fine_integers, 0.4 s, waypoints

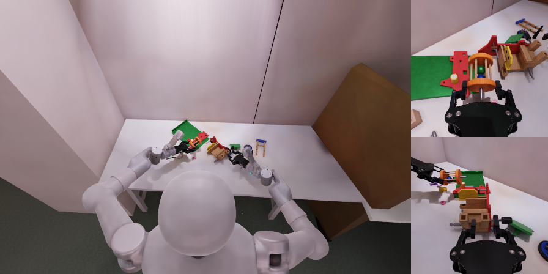R 575 -150 89, 71 67 -20, 69 -72 4, 34. L 629 105 94, 61 -67 -42, -74 -68 1, 53. Camera -122 -31 1109, 63 4 -78, 4 -100 -1
57524,-15036,8915,-19742,-8283,-16362,3420,62948,10530,9421,21315,-9291,13601,5346

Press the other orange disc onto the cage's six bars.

57522,-15028,8905,-19733,-8284,-16359,3300,65981,7080,5528,22184,-9550,12907,4152
